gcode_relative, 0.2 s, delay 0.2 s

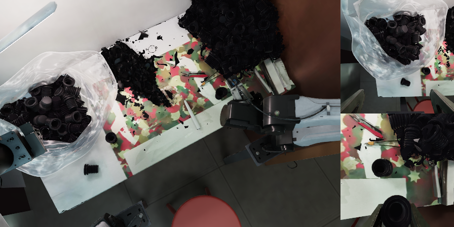R 177 -228 100, 57 -25 -78, 1 -95 31, 37. L 273 356 305, 48 -1 -88, 0 -100 1, 92. Camera 51 91 798, 26 -13 -96, -45 -89 0

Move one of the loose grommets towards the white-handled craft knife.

T1 G91 G1 X2.7 Y12.8 Z-0.5 A-4.6 B8.2 C8.3 S33.6
